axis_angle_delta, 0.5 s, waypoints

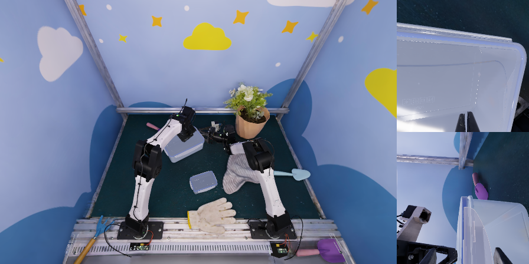R 520 23 85, 34 94 -5, 4 -7 -100, 51. L 478 94 101, 35 -15 -92, 55 -77 33, 0. Camera -124 52 876, 64 -1 -77, 0 -100 1

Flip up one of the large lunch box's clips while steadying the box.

right position: 0.1 -0.8 3.2; rotation: 0.27 -0.34 0.90 0.9; gripper: 5.0
left position: -1.6 0.7 -2.5; rotation: 0.38 0.92 -0.01 5.8
